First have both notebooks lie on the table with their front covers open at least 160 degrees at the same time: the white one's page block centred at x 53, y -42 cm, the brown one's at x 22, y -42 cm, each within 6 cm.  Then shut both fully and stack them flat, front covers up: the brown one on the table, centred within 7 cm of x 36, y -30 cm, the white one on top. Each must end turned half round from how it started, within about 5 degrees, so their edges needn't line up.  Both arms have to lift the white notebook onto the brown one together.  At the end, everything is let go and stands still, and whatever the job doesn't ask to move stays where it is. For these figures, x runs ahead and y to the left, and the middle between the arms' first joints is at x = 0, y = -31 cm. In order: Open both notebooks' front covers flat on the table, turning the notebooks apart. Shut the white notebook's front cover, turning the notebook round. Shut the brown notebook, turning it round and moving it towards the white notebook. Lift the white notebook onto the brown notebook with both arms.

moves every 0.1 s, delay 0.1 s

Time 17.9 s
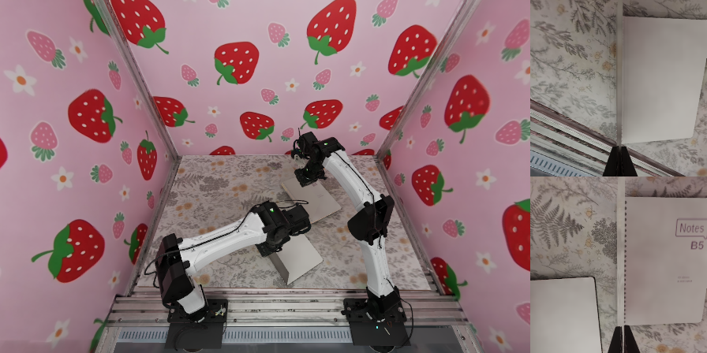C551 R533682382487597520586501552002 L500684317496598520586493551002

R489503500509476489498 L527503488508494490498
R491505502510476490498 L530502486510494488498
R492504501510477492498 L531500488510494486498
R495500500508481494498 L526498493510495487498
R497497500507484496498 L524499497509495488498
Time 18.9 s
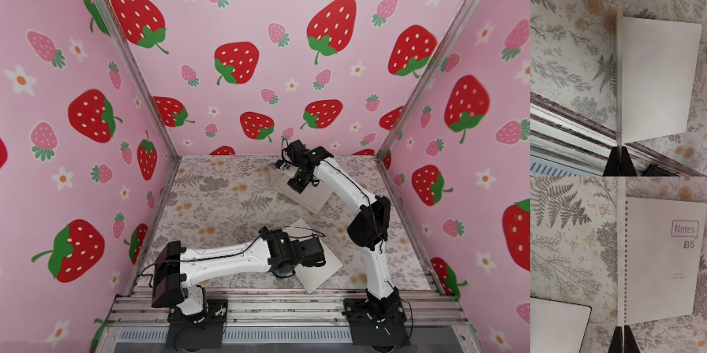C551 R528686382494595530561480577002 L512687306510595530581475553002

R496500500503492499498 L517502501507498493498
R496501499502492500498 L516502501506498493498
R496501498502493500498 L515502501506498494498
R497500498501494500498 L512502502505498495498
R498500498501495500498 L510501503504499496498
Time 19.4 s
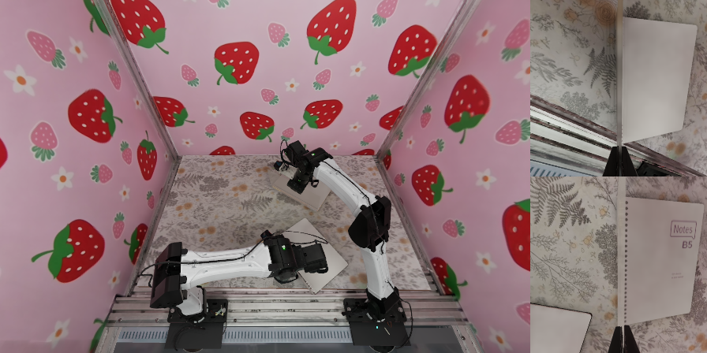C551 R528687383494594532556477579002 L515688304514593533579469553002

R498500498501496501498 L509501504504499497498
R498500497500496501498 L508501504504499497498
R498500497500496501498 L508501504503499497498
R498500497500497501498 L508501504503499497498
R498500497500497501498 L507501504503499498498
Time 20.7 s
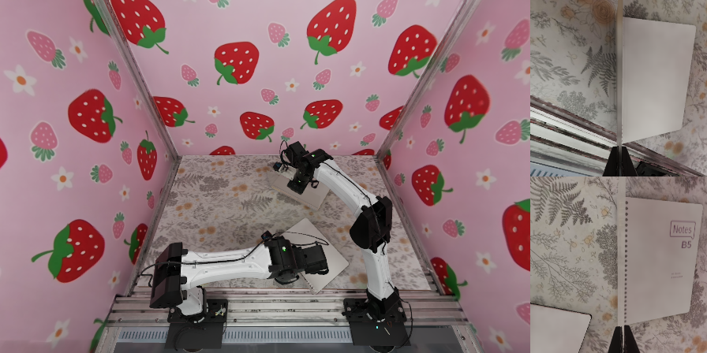C551 R528687383493594533554476581002 L516688305515593534578468553002

L506500503503499498498
L504500502
L503500502
L502500502
L502500502
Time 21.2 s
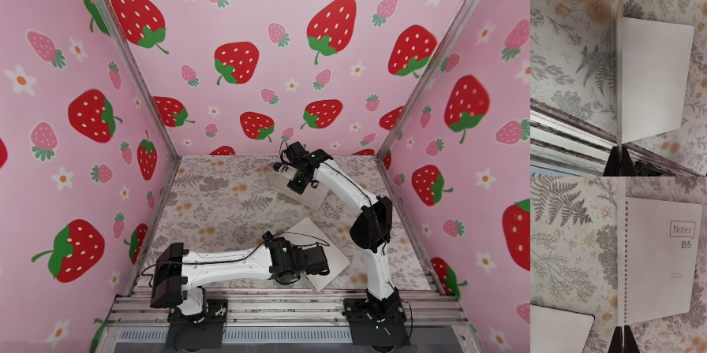C551 R528687383493594533553475581002 L517689305516592535577466553002

L502500502
L502500502
L502499502
L502500502
L501500502
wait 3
R499499499500500501534 L501500501501500500540
R499499499500500501534 L501500501501500500540
R501499500500501499522 L500500499500500501534
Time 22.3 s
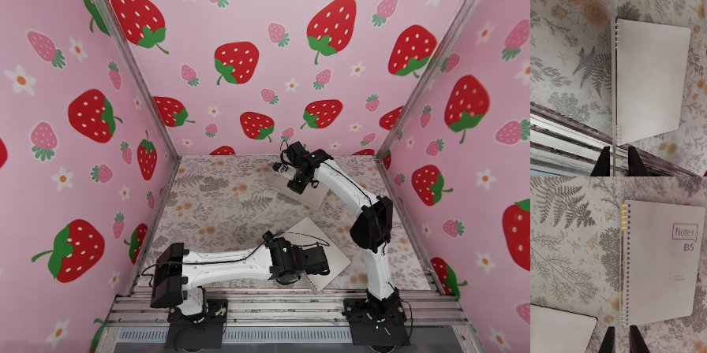C551 R526687382489594532552479583035 L518688306517591538577463553041

R506497500501502497500 L499502497498501501509
R508497501501503496500 L499502496497501501505
R508497501502503496500 L499502495497501501500
R509497501502503496500 L499503495497501501500
R509497501502503495500 L499503495497501501500
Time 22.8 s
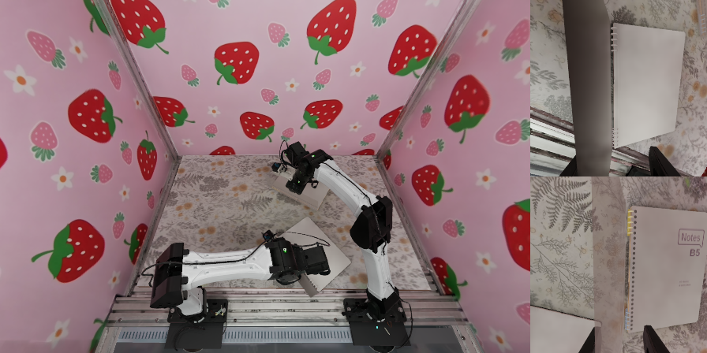C551 R525688382487594531552480583035 L518688307517590539577463553049

R509497501501503495500 L491512486494502499500
R510496501502503495500 L483521477491503497500
R510496501502503495500 L482519476490504497500
R510496501502503495500 L484515475488505493500
R510496501502503495500 L487515476487505489500
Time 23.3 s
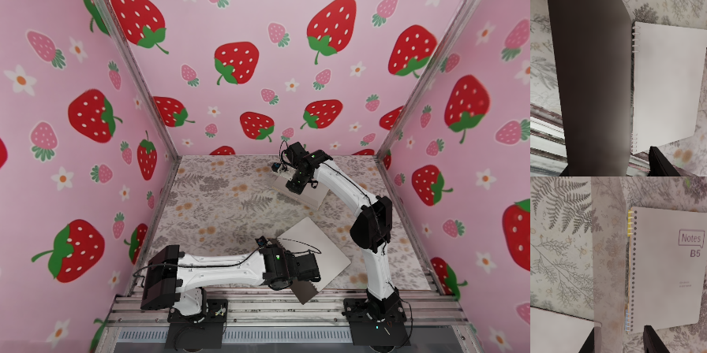C551 R525688382487594531552480583035 L511695303517592536578465552049

R506504490506503491500 L483525474485506489500
R501512480510504487500 L483528474484507490500
R494517471513504485500 L490530475484508489500
R484514475517504486500 L493531478484508488500
R484513482518505488500 L496532481484508488500
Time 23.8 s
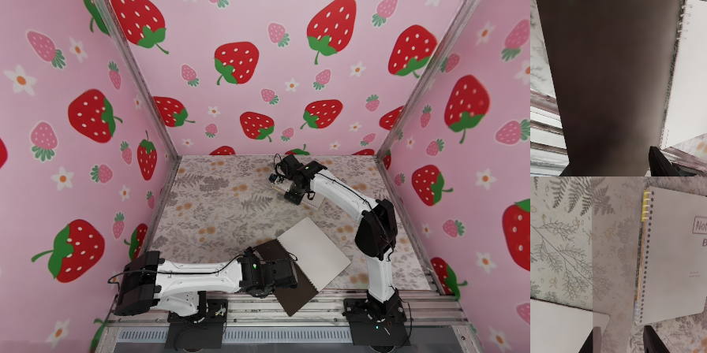C551 R522695371499594535547469583035 L500708296525594523577466553049

R488514487518507489500 L499532483484508487500
R491517490517508490500 L505522485487507488500
R492519490516508491500 L509513486491507490500
R493523491514508492500 L511505487494506491500
R494529492512508492500 L508505488495505492500
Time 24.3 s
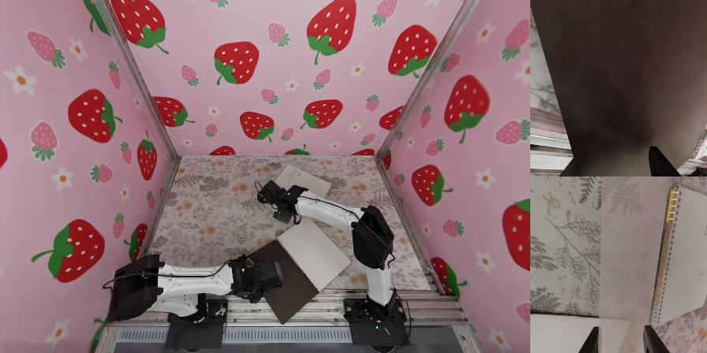C551 R516704362510587548543453577035 L497720293532594513577467554049

R496536494509508492500 L503504487495504494500
R498545495506508491500 L499502485495503495500
R501541497505507492500 L496496482495503495500
R503532499504505493500 L492494481495503496500
R504520500505504495500 L486481487498500496500
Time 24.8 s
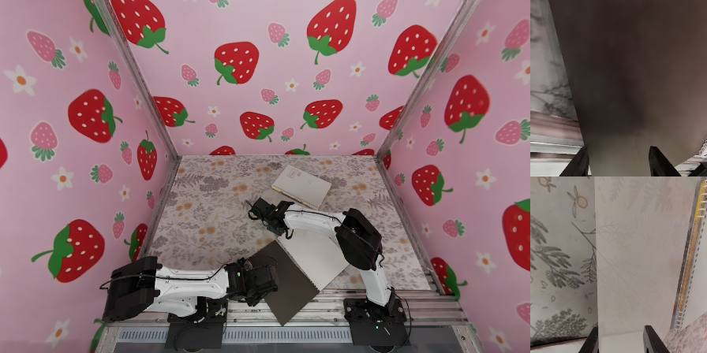C551 R512716358515585551544448573035 L495721291537592513577462552049

R503515499505504495500 L479472493500498498500
R502516497504503495500 L473466497502496499500
R503515497503503494500 L478477497501497502500
R503515496503503494500 L475485506501497503500
R504514495503503493500 L471491516502496502500
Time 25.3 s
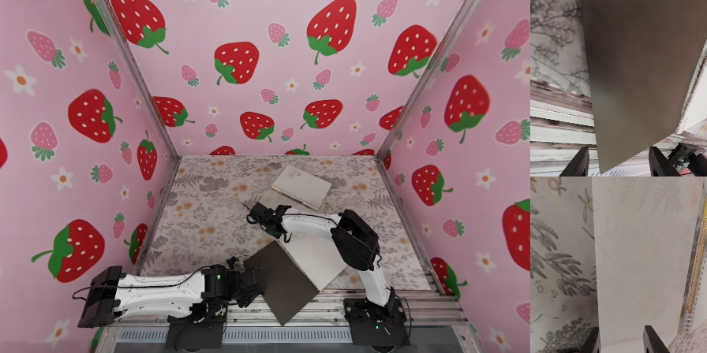C551 R510718357515584552546447571035 L488710292540589521571455554049

R503513493503502493500 L465492523504496501500
R504512495502502493500 L473494516503499501500
R504511494502502493500 L471500513502502503500
R504509493502503493500 L470501515502502503500
R503508490502502493500 L466499520503501501500
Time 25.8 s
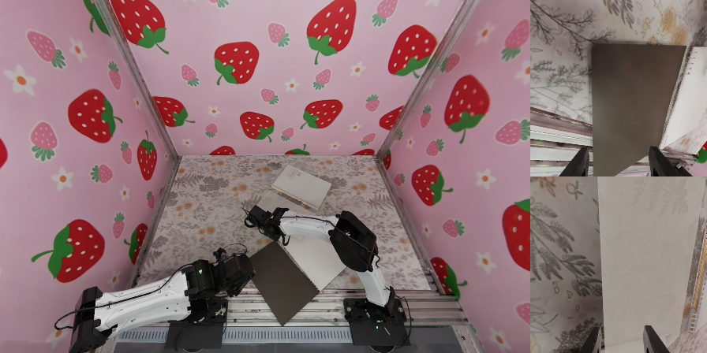C551 R509718355515584553546447571035 L478707303538587532565450557049

R503507492502502493500 L478498509501505500500
R506492493500504497500 L492500497504520505500
R510478493499506501500 L503504488507534510500
R511464491497508506500 L505503488511541513500
R508465494498507506500 L505502490508533509500
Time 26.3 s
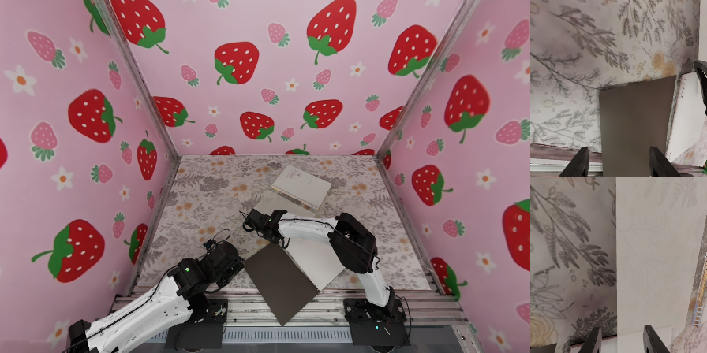C551 R509716351515585550548449572035 L471706308537585538576449541049

R514465496497508511500 L505501490511540512500
R522472496495510514500 L505501490516549516500
R535482497492512516500 L505501490520558520500
R540489499491513519500 L505501491523563522500
R538495501491512520500 L505501491524566523500
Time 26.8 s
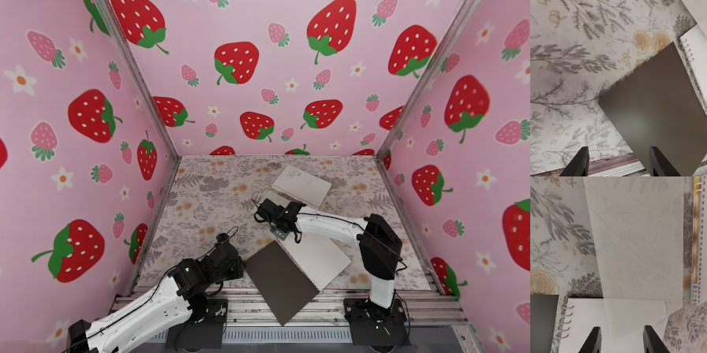C551 R518704349503590543564465569035 L471706308537585537593466486049

R534498500490511521500 L505500491525567524500
R530498501491510522500 L506500492525568524500
R529497501491510523500 L506500492525568524500
R529496500491510523500 L506499492526568524500
R528496500491509523500 L506499492526568523500
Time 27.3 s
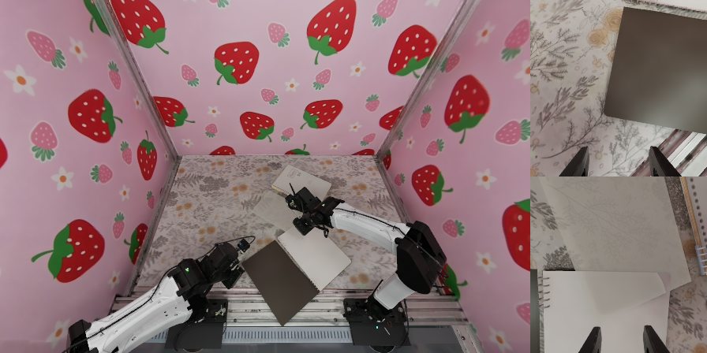C551 R535703349484593533581493559035 L471706308536585537560509420049

R528496500491508523500 L506499492526568523500
R528497499491507523500 L506500492526568524500
R527497499491506523500 L515503504521552518500
R525496498491506522500 L523506517516536512500
R514497498494503517500 L524505518510521505500
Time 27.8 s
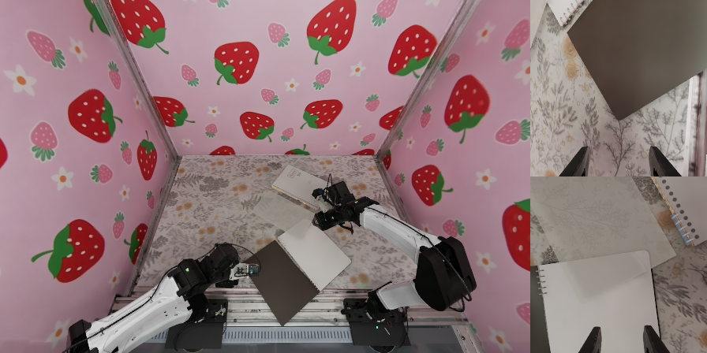C551 R551702350461588527587526542035 L473709310534587536488542410049

R514497497494502517500 L529501526510514500500
R518497496493503518500 L532498532512511496500
R516497496494502515500 L529496528510509495500
R520497496493503516500 L531497530510508495500
R520497493492503517500 L533497533511509495500
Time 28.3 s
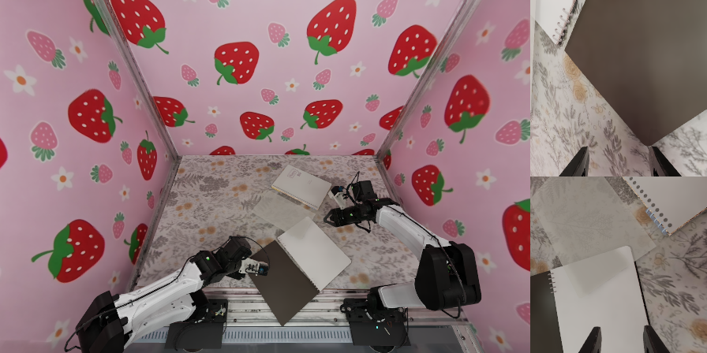C551 R559700351448581527584542535035 L479713318532586540476548416049

R515499492492502515500 L530494529510507494500
R519501492490503516500 L532493533511507494500
R520503491488503518500 L536490537513508493500
R515504491489502516500 L533489532511507493500
R519500494490503517500 L536487536512507493500
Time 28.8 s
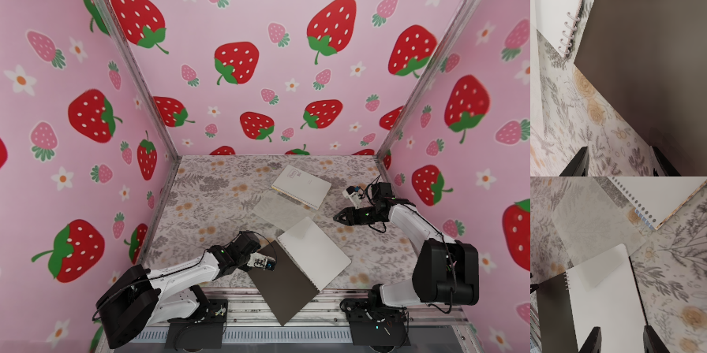C551 R571700351435571527576562522035 L486718329531583547468555423049

R520495497491503519500 L539485540513508493500
R515494498493502517500 L535486535511507493500
R508497497494501512500 L533487535511507493500
R497496494496498508500 L532487533511507493500
R493497495497497505500 L532489533510507494500
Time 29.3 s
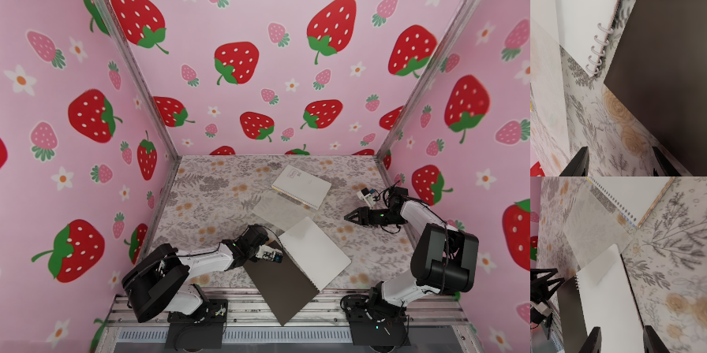C551 R577699351427563528568571517035 L493719338532578553464562430049

R495498497496498504500 L527488525508506494500
R496499498496499503500 L524486522508506494500
R497499498496499503500 L522487520507506494500
R497500498496499503500 L522490520506506494500
R497500498496499503500 L520490518505505494500
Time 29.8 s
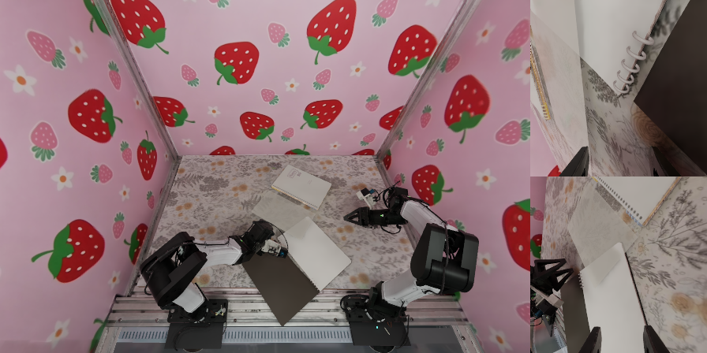C551 R577698350426562527567572518035 L498720345533574558461567437049

R497500498496499503500 L519489517504505494500
R497500499496499503500 L519489515504505494500
R497500498496499503500 L519490515504505494500
R497500499497499503500 L518491514504505494500
R497500498497499502500 L517491512503504494500
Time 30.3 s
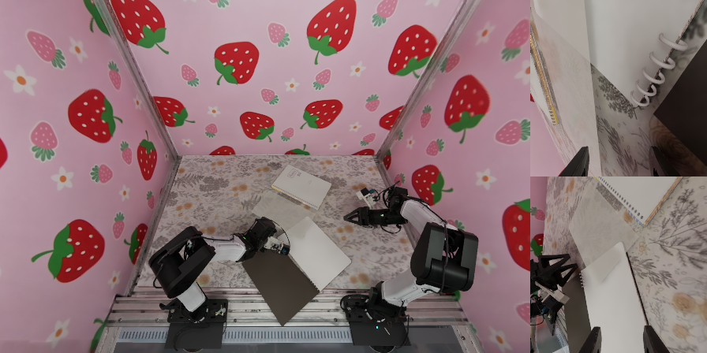C551 R576698350426561527566573517035 L501721348534573560459569440049

R498500499497500502500 L515489511502504494500
R498501499497500502500 L513490508501503494500
R498501499497500502500 L512490507501503494500
R498501499497500502500 L512491506501503494500
R498501499497500502500 L512491506501503494500
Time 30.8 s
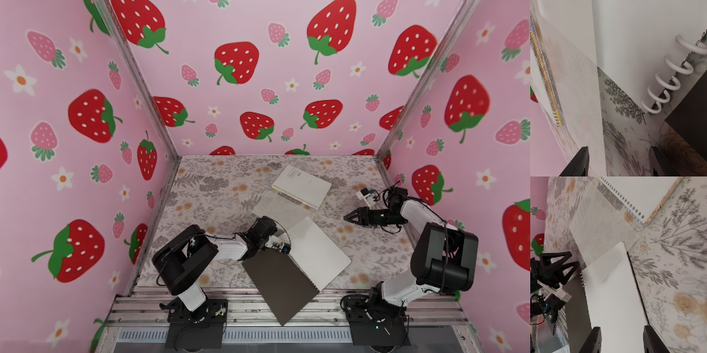C551 R576698350426561527566573517035 L502720350534572561459570441049

R498501499497500502500 L512491505501504494500
R498501499497500501500 L512491505500504494500
L511492505500504495500
L511492505500504495500
L511492505500503494500
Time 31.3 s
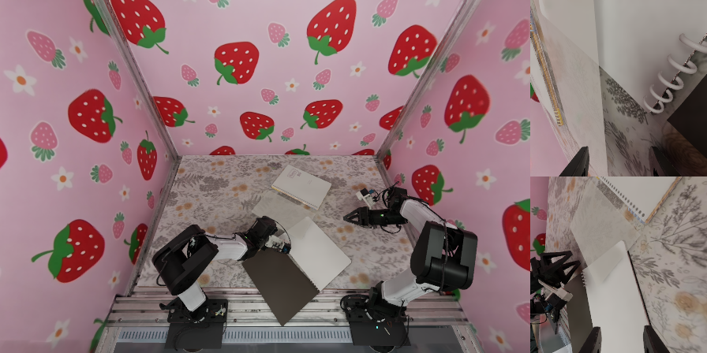C551 R576698350425561526565574516035 L502720350535571561459570442049

L512492504500503494500
L512492504500503494500
L511492505500503494500
L512492504500503494500
L512492504500503494500
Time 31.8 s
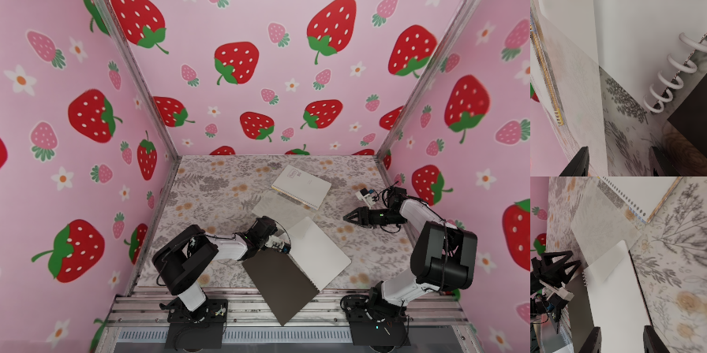C551 R576698350425561525565574516035 L502720350534571561459570442049

L512492504500503494500
L512492504500503494500
L512492504500503494500
L511492504500503495500
L508495503499503496500
L505498501499502497500
L503500499
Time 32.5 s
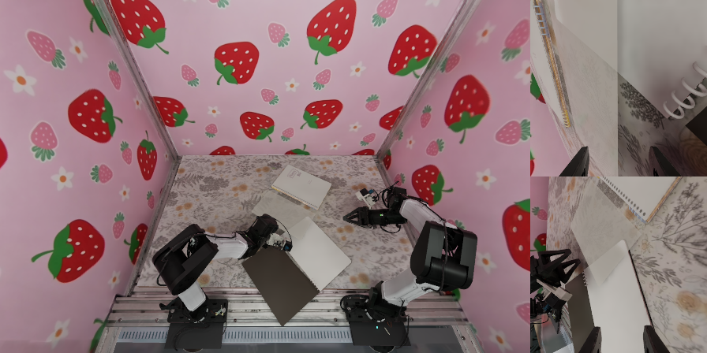C551 R576698350425561525565574515035 L504718352537569561461572443049

L503500498
L502500498
L502500498
L506507503499501499480
L509513507499501499480
L510514509499501499489
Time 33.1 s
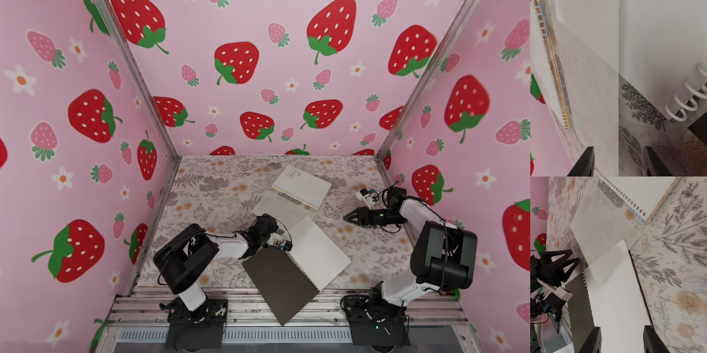C551 R576698350425561525565574515035 L505721353537570561460571442030

L509509509
L509501510501501497500
L508502509
L508501509
L508501509
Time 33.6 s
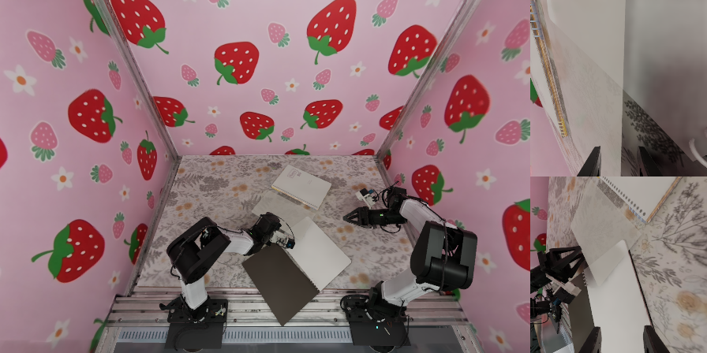C551 R576698350425561525565574515035 L508722357538569562462573443030

L507500508
L506500507
L505497504498502500500
L503495502498502501500
L504485504498502501500
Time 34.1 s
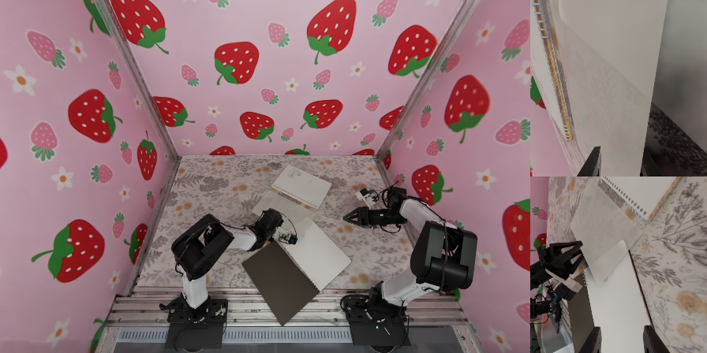C551 R576698350425561525565574515035 L510721359538569562462573442030

L505476506
L506468508
L506464508498502500500
L506464507
L505468507497502501500
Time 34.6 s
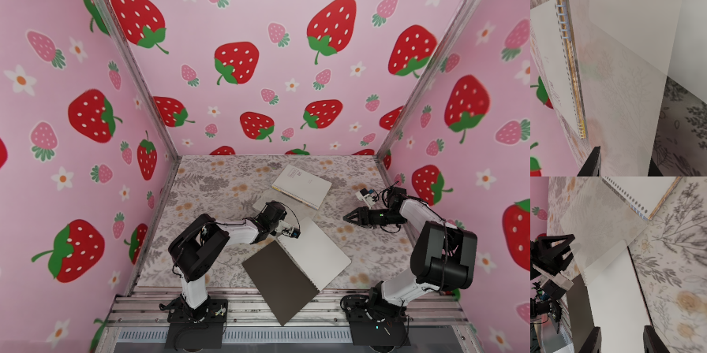C551 R576698350425561525565574515035 L513712364538569561462572442030

L505472506497502501500
L504474507496502502500
L505473508497502502500
L506473509496502502500
L503486503496502502500
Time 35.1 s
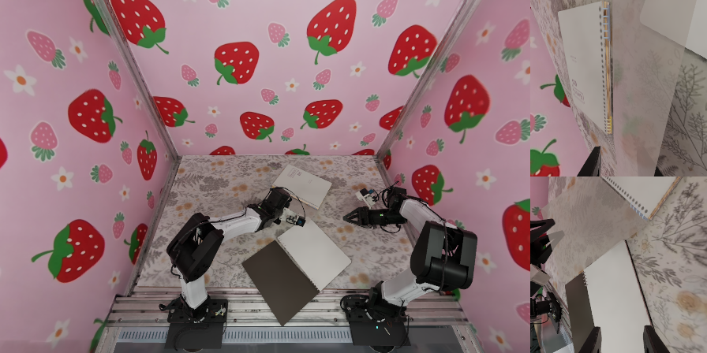C551 R576698350425561525565574515035 L518698371539568562463573443030

L499499498495502503500
L496511493494502504500
L496512493495502503500
L498508495497502502500
L499505496497502501500
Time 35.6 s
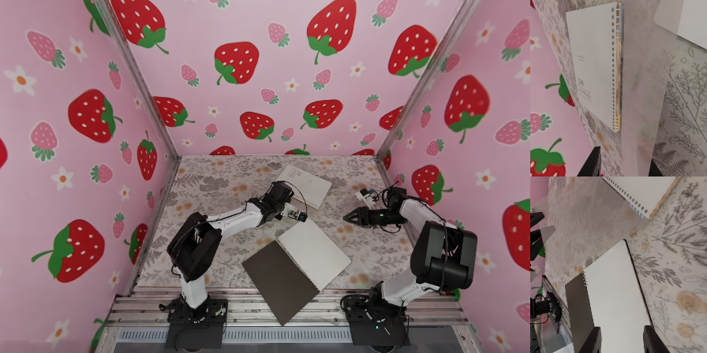C551 R576698350425561525565574515035 L517697371537570560462571441030

L499505496497502501500
L499505496497502501500
L499505496498502501500
L499505496498502501500
L499504497
L499504497
L499504497
L499504497
L498504497
L499504497
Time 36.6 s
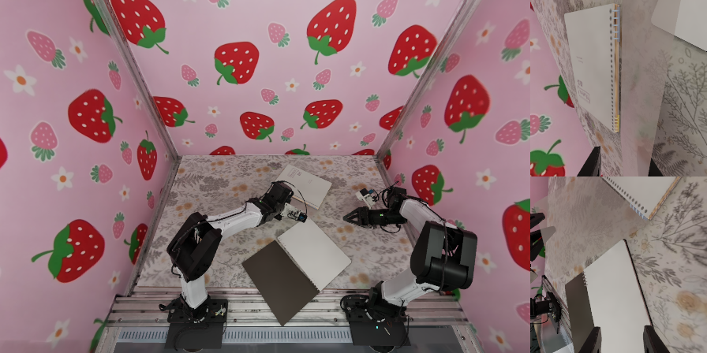C551 R576698350425561525565574515035 L517698370538571559461570441030

L499503498
L499503498
L499503498
L499503498
L499503498
L499503498
L499503498
L499503498
L499503498
R500500500500500500521 L499502499499500500470
R500500500500500500521 L499502499499500500470
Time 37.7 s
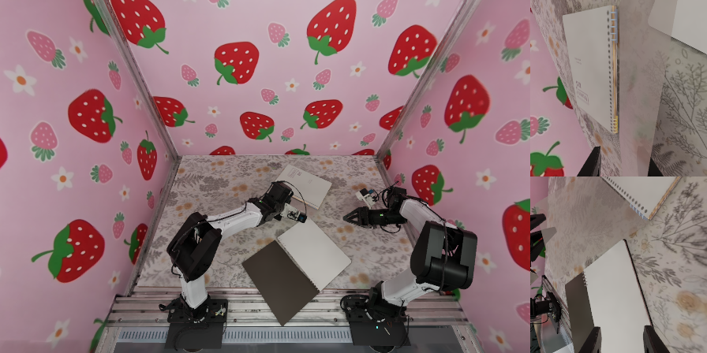C551 R576698350425561525565574515045 L517698370538572558460570441011

R500499500500500500511 L499501500500500500489
L499502499
L498502499
L499502498
L499502498
L498502499
L498502499
L499502498
L491494497495494503498
L482486496490488506498
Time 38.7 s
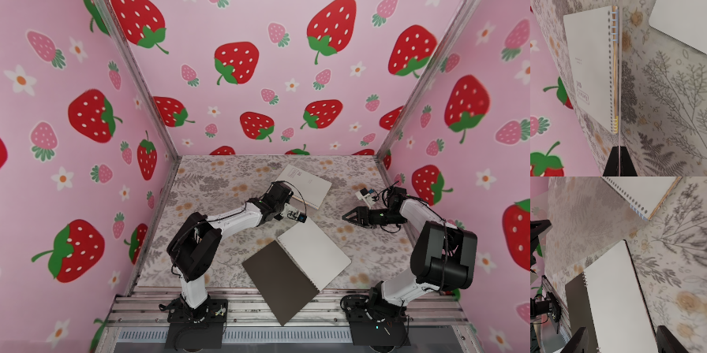C551 R576698350425561525565574515056 L517698370538571559460570441002

L476480492486482507498
L472478489485477507498
L472479487486473507498
L474479485487472506498
L477481482488471505498
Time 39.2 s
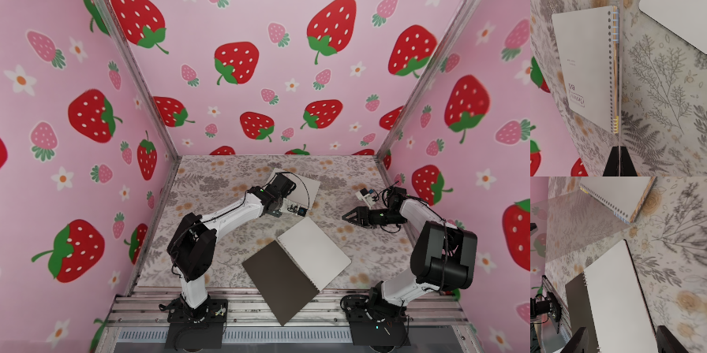C551 R576698350425561525565574515056 L510691367520584550469554422002

L480484478489471504498
L482487474490471503498
L483488473491471502498
L484488473492470502498
L484488473492470501498
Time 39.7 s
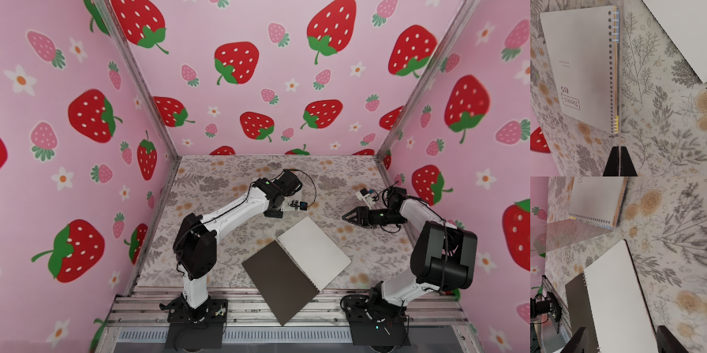C551 R576698350425561525565574515056 L505688358503592540493540408002

L483488475493470501498
L481489475493470501498
L479489476493470500498
L478489477492471500498
L475490477492472499498
